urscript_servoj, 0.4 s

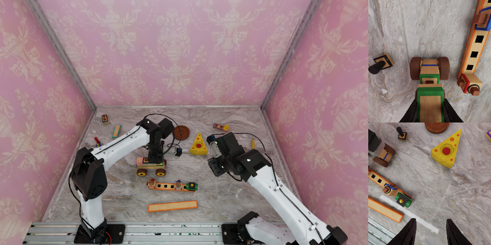R joints 30 61 62 -61 0 0, 226 -177 200, 43 25 -87, 49 -87 0, 42. L joints -39 111 97 -75 -1 51, 290 74 115, 2 1 -100, -100 0 -2, 31. Camera -114 -57 872, 64 1 -77, 0 -100 -1
servoj([0.5191, 1.0695, 1.0852, -1.0601, -0.0024, 0.0026]) # right
rq_move(140) # right
servoj([-0.6840, 1.9366, 1.6915, -1.3079, -0.0201, 0.8881]) # left
rq_move(171) # left

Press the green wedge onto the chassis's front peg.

rq_move(138) # right
servoj([-0.6850, 1.9339, 1.6595, -1.2714, -0.0256, 0.8878]) # left
rq_move(200) # left
